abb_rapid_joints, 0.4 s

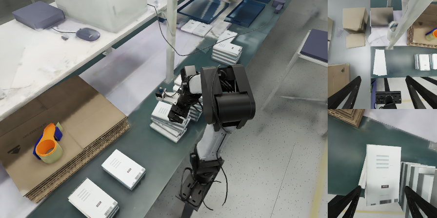R joints -48 86 39 -24 -14 -60, 230 -502 130, 40 -7 -91, 23 -96 17, 93. L joints 13 76 98 -83 7 12, 275 357 422, 50 -2 -87, -2 -100 1, 94. Camera -44 -4 834, 35 -53 -77, -82 -57 1
T_ROB_R: MoveAbsJ [-47.6,85.9,39.2,-23.9,-14.5,-60.4], vmax, fine, tool0;
T_ROB_R: g_MoveTo 93.4;
T_ROB_L: MoveAbsJ [13.2,76.0,98.3,-83.4,7.4,12.0], vmax, fine, tool0;
T_ROB_L: g_MoveTo 94.4;

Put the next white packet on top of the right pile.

T_ROB_R: MoveAbsJ [-45.7,90.8,37.9,-16.0,-13.2,-58.0], vmax, fine, tool0;
T_ROB_R: g_MoveTo 94.6;
T_ROB_L: g_MoveTo 94.6;
